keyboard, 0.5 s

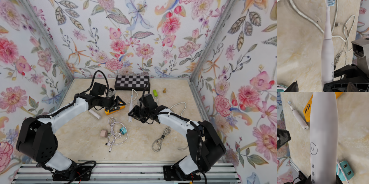R -45 675 357, -74 64 20, 65 76 -5, 25. L -107 638 403, 75 63 18, 64 -77 2, 60. Camera 796, 0 77 63, 100 -1 0

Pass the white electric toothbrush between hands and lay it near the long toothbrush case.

R> x25 L> w1 x1
